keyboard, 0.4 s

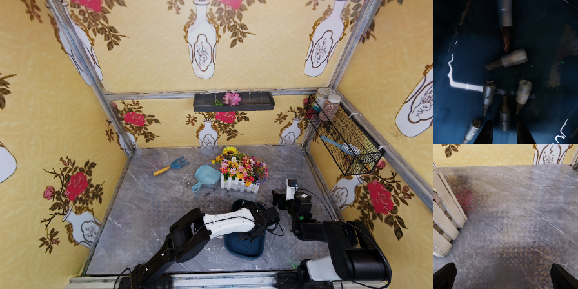R 310 808 461, -3 43 90, 100 3 2, 93. L 116 868 294, -3 98 17, 98 0 19, 23. Camera 892, -2 71 70, 100 2 0

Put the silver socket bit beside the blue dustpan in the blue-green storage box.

L> a10 r49 w2 k1 e1
